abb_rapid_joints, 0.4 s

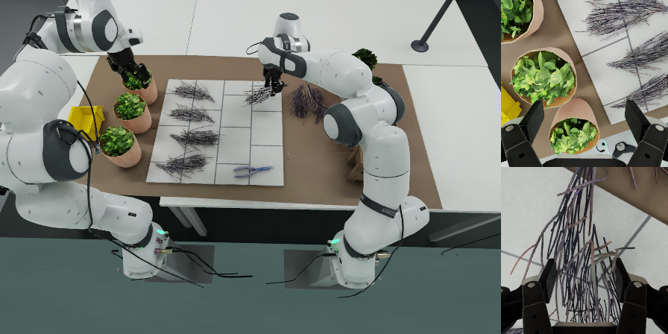R joints 23 36 2 -78 9 113 84, 638 -72 80, -8 14 -99, -89 -46 1, 58. L joints -14 -14 10 -117 0 102 23, 480 430 261, -5 -4 -100, -38 -92 5, 87. Camera -239 -29 1036, 45 2 -89, 5 -100 0
T_ROB_R: MoveAbsJ [22.6,36.4,1.7,-77.7,9.3,113.2,83.8], vmax, fine, tool0;
T_ROB_R: g_MoveTo 58.0;
T_ROB_L: MoveAbsJ [-13.7,-13.5,9.8,-116.9,-0.1,101.9,23.5], vmax, fine, tool0;
T_ROB_L: g_MoveTo 87.0;

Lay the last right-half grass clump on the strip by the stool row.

T_ROB_R: MoveAbsJ [19.2,22.8,2.6,-98.6,8.0,118.6,66.9], vmax, fine, tool0;
T_ROB_R: g_MoveTo 17.6;
T_ROB_L: MoveAbsJ [-16.4,-24.6,9.9,-133.0,-1.5,109.4,35.2], vmax, fine, tool0;
T_ROB_L: g_MoveTo 87.1;
